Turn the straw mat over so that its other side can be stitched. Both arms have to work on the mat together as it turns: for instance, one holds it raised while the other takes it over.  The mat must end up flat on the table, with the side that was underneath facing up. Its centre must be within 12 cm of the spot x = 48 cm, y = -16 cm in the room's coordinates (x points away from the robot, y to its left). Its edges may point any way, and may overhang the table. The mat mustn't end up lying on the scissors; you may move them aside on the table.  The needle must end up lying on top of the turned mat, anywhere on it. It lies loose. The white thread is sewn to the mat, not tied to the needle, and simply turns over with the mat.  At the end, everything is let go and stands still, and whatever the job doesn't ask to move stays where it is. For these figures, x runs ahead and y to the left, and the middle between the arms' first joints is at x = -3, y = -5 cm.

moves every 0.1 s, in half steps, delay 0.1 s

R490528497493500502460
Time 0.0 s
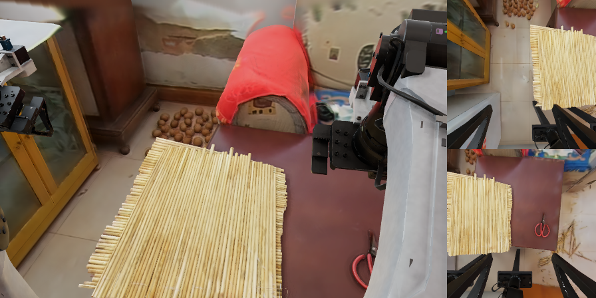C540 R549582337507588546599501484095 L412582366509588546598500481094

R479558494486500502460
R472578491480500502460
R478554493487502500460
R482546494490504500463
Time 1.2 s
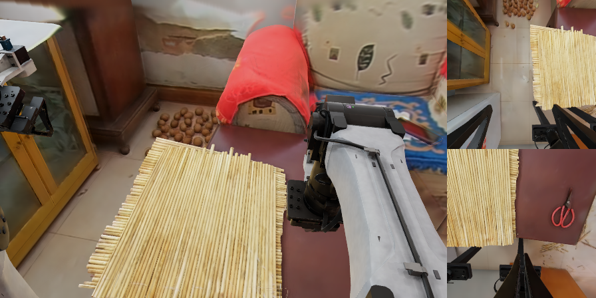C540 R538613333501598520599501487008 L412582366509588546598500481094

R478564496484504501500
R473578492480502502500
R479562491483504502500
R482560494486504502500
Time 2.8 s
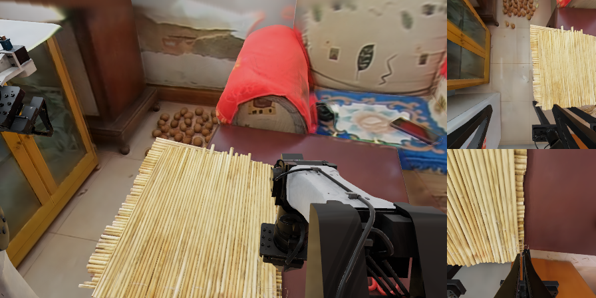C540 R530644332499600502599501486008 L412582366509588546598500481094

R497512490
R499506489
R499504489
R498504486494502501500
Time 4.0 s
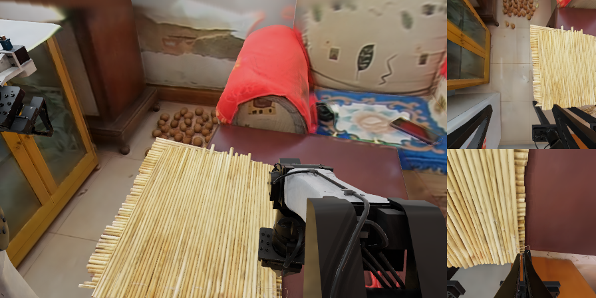C540 R529646331499600499599501485008 L412582366509588546598500481094

hold
R504512501
R507524501
R510530500
R509528505
R510522510
R509516512
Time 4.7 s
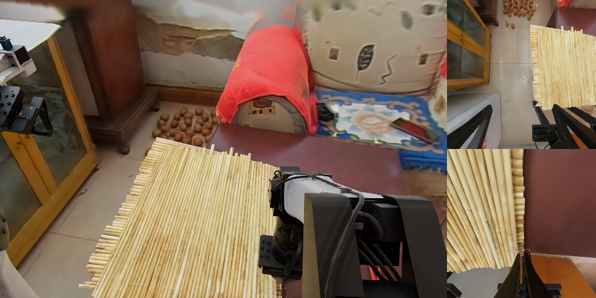C540 R530650329499600497599501486008 L412582366509588546598500481094

R507516511
R506516512
R504520511
R504516511
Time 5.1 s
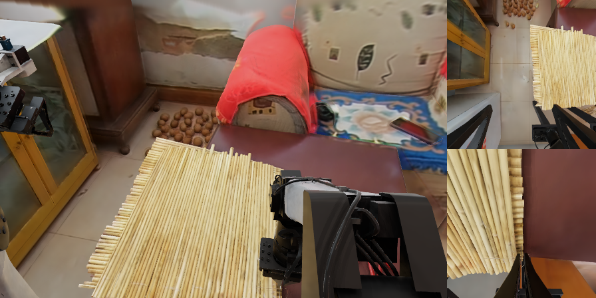C540 R530652329499600498599501486008 L412582366509588546598500481094

R505510509
R505504509
R504502508
R505502506
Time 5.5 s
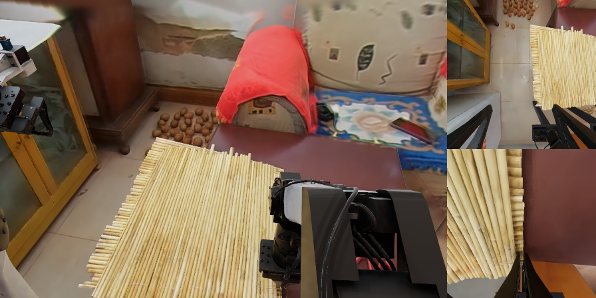C540 R530654330499600498599501486008 L412582366509588546598500481094

R504502505
R504502505
R502502504
hold
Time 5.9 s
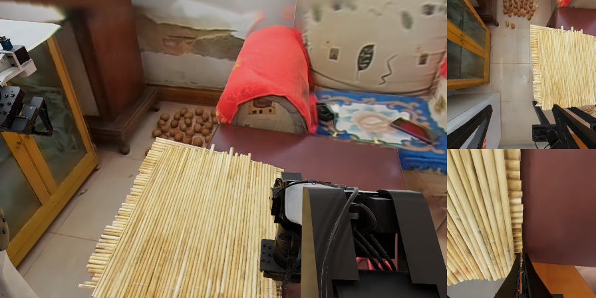C540 R531654330499600499599501486008 L412582366509588546598500481094

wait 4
R494500498
R487500497
R485500496
R488498499
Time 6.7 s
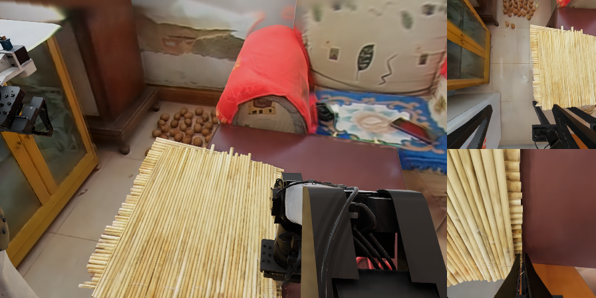C540 R531654330499600499599501486008 L412582366509588546598500481094

R493498499
R496502502
R496508502
R497510500
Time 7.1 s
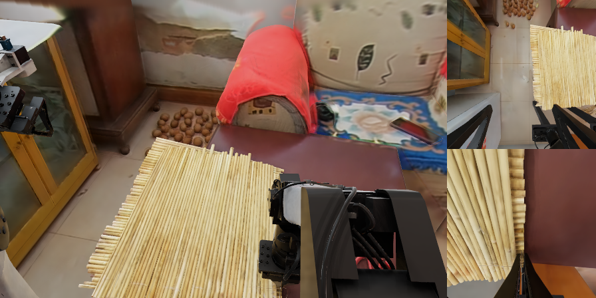C540 R530655330499600499599501486008 L412582366509588546598500481094

R497508500
R496504502
R496504502
R496504502
R496504502
R496502502
R496504502
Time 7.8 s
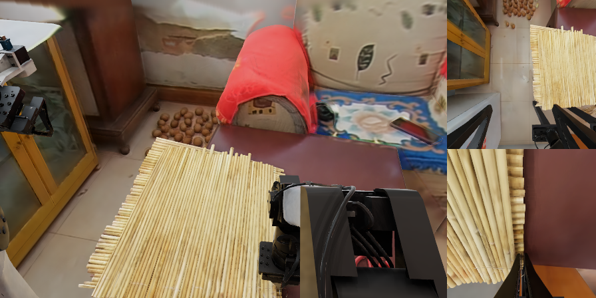C540 R530656330499600499599500486008 L412582366509588546598500481094

R497502500
R496502499498502499492
R496502499500500500492
hold
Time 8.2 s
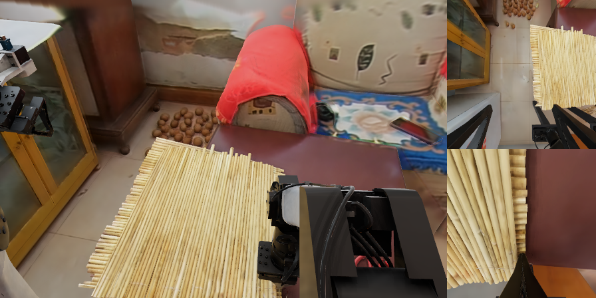C540 R529656330499600499599501486001 L412582366509588546598500481094

hold
hold
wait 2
R502498504 L503528490500496487466
R503492512 L505556481498492473466
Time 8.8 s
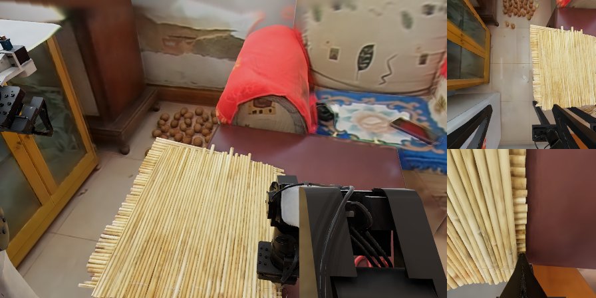C540 R529656330499600499599501485000 L412583365509589546598500481086

R503490515 L507560478501492470482
R508486529 L510552480507490465500
R509482540 L515546484513490464500
R510482546 L517538488511490466500
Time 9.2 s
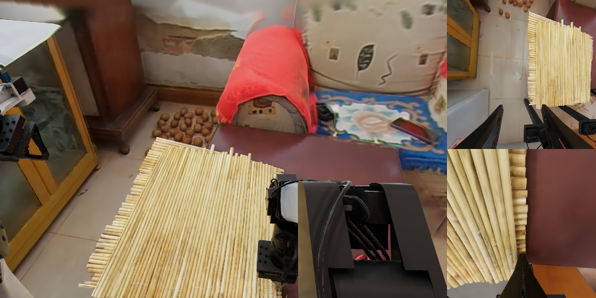C540 R529656331499600497599500485000 L411596360520589541598484487061

R514478551506502499500 L517542488513490464500
R518476552 L517548488512490461500
R517476546 L515544487511490463500
R526474538501510498500 L517544488511490463500
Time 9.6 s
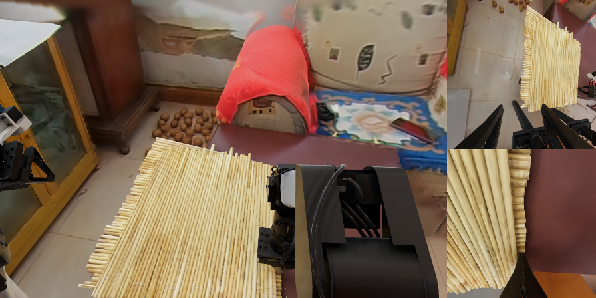C540 R531655338500600499599500484000 L413607356533584542594466495061

R535470533500520500500 L517546488512492461500
R538470527500522500500 L517544488511492466500
R543468526500530500500 L515548487511492463500
R547468524497536500500 L514556488511492460500
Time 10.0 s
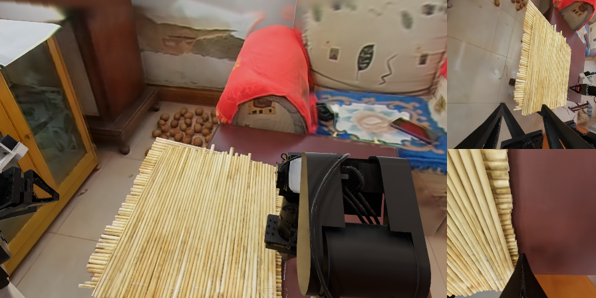C540 R535653344500600500597500477000 L414616352543579545588452501061

R544468522497534500500 L513552490509494462500
R553472526499538502500 L514556488509492459500
R559476525499542502500 L516554489510490457500
R550482524497536500500 L515540491511492463500
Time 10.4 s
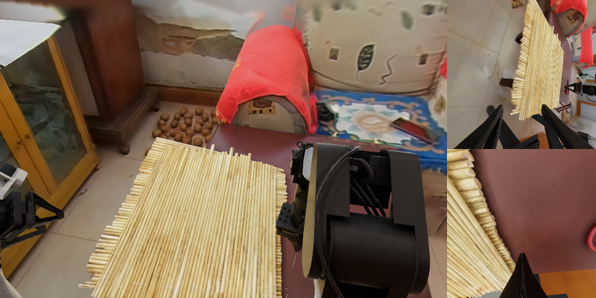C540 R543650348500600500591500459000 L415629349554569548576435507061

R558484527498540499500 L515542497511490460500
R562486531498544499500 L515542504512488459500
R552486525500534500500 L515530504510490465500
R560486527500540500500 L514530505509488462500
